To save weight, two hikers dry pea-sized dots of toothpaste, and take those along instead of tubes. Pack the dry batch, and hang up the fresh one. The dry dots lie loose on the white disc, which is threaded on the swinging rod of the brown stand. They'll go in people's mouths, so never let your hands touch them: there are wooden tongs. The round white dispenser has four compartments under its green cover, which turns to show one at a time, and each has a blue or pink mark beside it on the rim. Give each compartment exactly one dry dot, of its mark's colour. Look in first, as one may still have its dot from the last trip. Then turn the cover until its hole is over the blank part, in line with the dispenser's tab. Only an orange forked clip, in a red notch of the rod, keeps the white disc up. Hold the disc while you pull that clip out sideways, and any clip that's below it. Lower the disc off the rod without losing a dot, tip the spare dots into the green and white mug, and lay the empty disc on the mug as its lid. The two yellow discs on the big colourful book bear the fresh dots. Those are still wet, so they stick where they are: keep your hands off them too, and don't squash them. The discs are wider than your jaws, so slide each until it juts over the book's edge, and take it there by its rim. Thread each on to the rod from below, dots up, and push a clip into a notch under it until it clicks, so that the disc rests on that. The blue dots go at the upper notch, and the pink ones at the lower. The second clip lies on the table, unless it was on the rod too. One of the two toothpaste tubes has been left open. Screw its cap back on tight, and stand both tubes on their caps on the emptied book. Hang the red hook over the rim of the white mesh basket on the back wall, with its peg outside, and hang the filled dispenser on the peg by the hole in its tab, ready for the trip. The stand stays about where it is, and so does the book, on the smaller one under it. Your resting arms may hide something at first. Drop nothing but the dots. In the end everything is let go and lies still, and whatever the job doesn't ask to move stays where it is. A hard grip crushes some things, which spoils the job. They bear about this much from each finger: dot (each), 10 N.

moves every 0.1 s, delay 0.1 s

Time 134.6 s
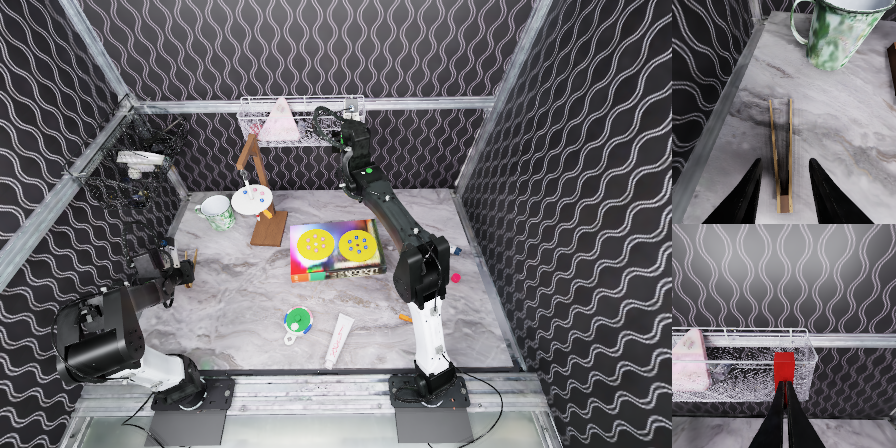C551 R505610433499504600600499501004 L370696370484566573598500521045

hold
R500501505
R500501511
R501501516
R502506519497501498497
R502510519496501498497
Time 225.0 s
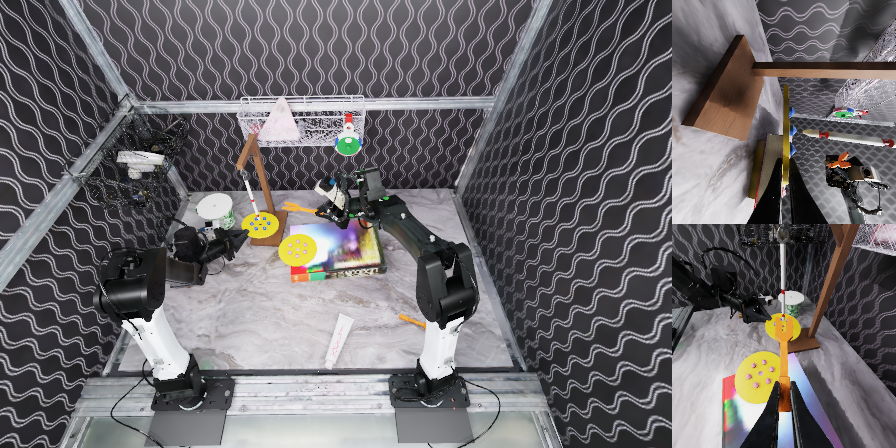C551 R482655389415546526528499596012 L419686394566520572512402516005

hold
hold
hold
hold
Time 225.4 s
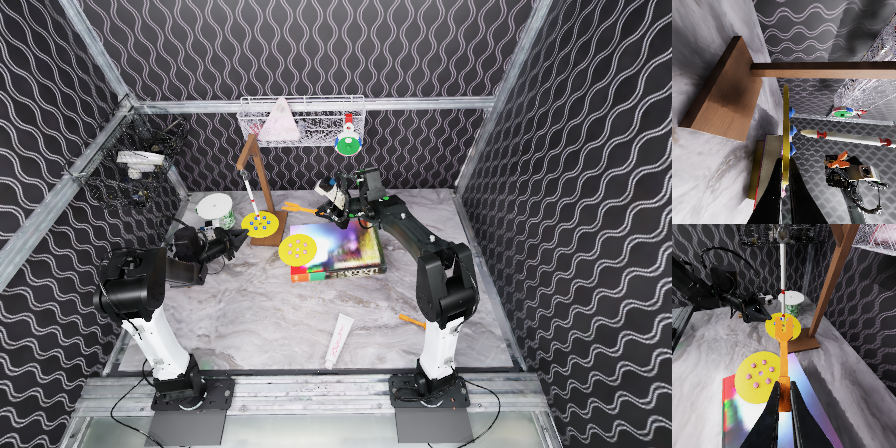C551 R482655389415546526528499596012 L419685394566520572513402515005

L501497499499500499496
L502494499
L502494499
L501494499
L500494499
L500494499
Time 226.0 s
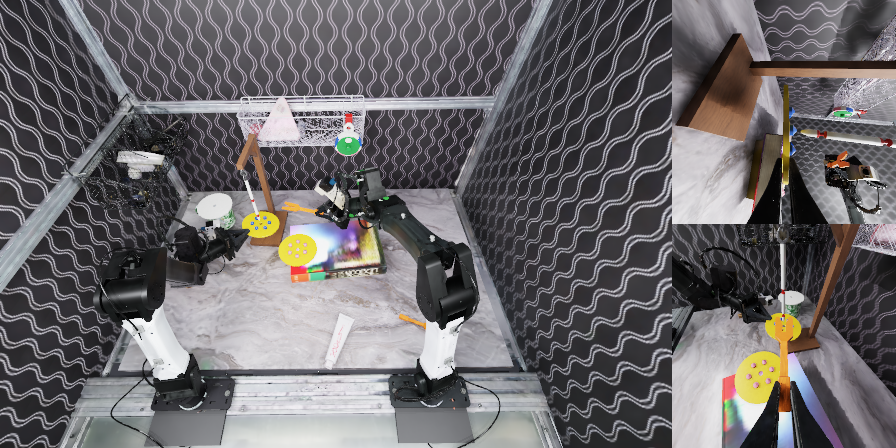C551 R482655389415546526528499596012 L420685394567520572512402516005

L500494499
L500494499
L500490499
L500487499
L500486500
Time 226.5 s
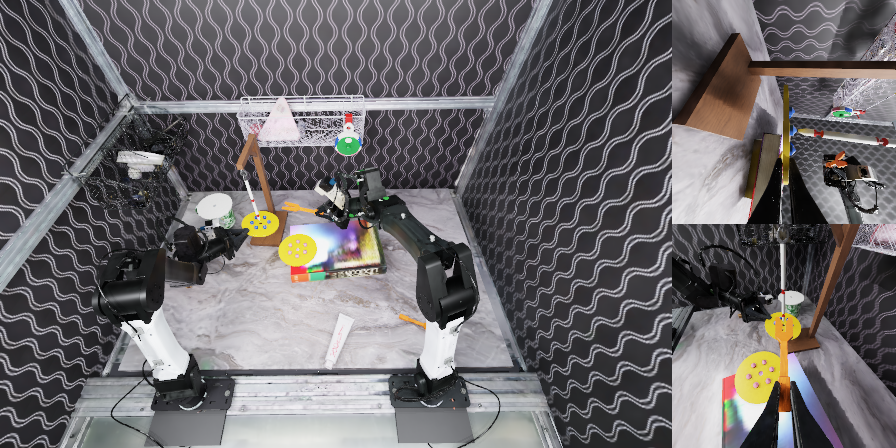C551 R482655389415546526528499596012 L420684393566520572512402516005

L500486500
L500488500
L500488500
L500493500
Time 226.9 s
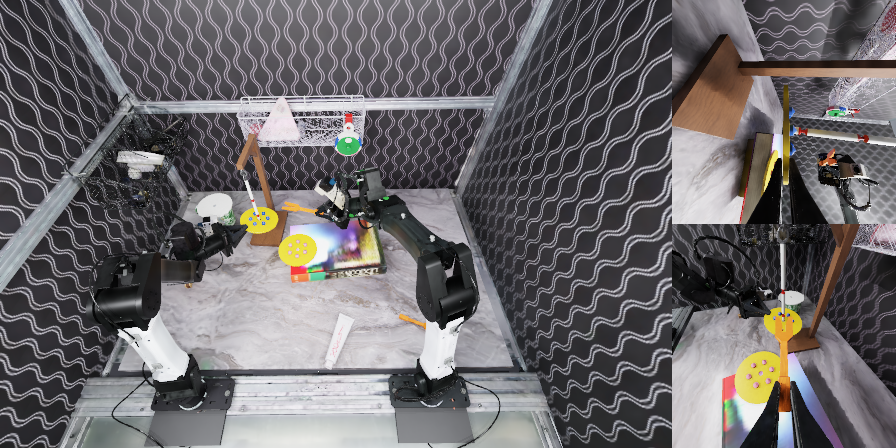C551 R482655389415546526528499596012 L420679393566519572512402515005

L500497500
hold
hold
hold
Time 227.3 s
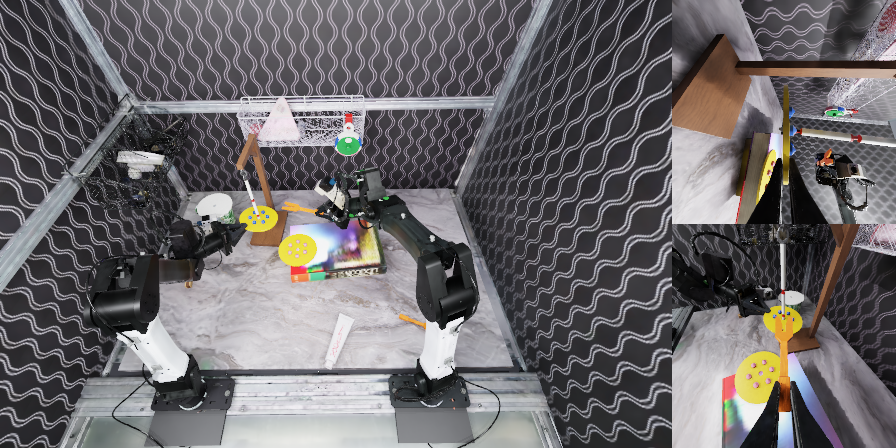C551 R482655389415546526528499596012 L420678393566520572512402516005

hold
hold
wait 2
L500486500502500498496
L500473500504500496496
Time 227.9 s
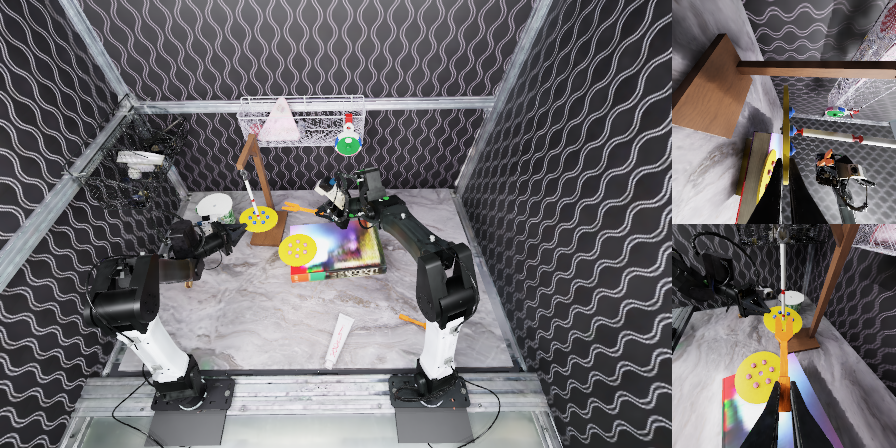C551 R482655389415546526528499596012 L420678393566520572512402517005

L500461500506500495496
L500456500507500494496
L499456500507500494496
L499454499508501494496
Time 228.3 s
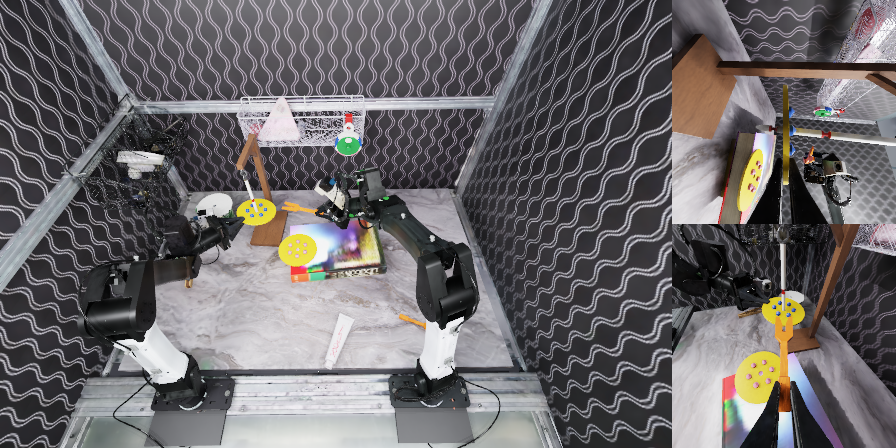C551 R482655389415546526528499596012 L420668394566514574507401513005

L500455499507501494496
L500456498507502494496
L500469499505502496496
L500482498504501497496
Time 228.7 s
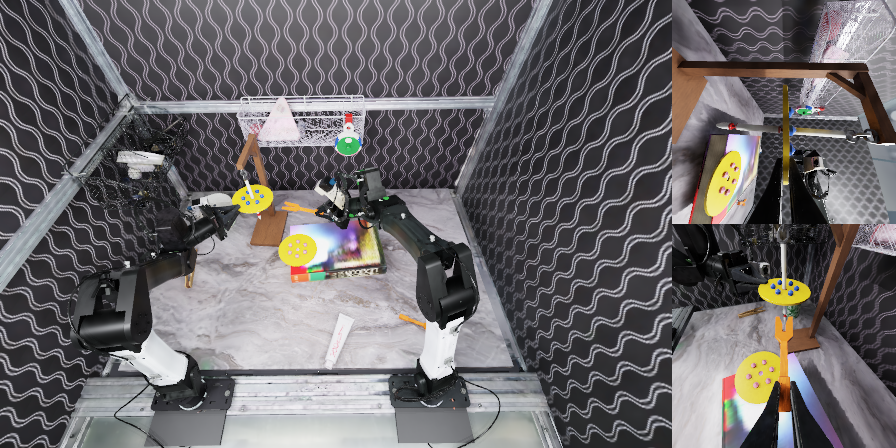C551 R482655389415546526528499596012 L420655394567506574501400506005

L500492499
L500497499
R489500503 L499498499
R478500506499500499490 L499499499
